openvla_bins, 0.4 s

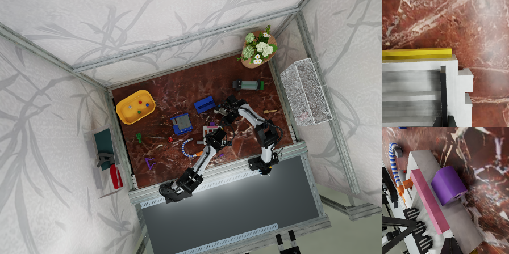R 200 -8 1341, -56 57 60, 46 -39 80, 0. L 157 107 1331, 18 6 98, 1 100 -6, 4. Camera 1378, 0 -5 -100

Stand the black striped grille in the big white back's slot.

128 128 128 128 128 128 0 128 128 128 127 128 128 38
